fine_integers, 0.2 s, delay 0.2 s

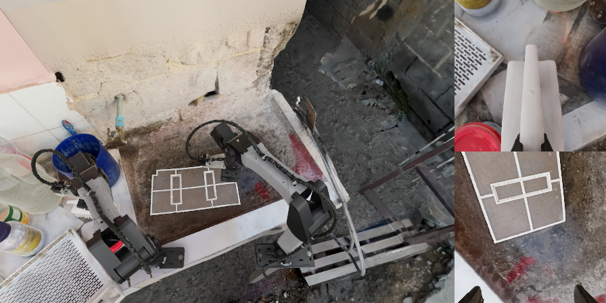R 274 -35 169, 21 11 -97, 98 -9 20, 76. L 167 448 146, -1 51 -86, 100 -8 -5, 14. Camera -137 -9 965, 52 -2 -85, -3 -100 1
27427,-3474,16942,22499,20746,3594,7632,16718,44847,14560,-19917,-18193,-4930,1427

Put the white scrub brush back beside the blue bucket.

27790,-578,15248,20198,22836,3127,7152,17114,51584,14767,-17767,-19502,-5334,840
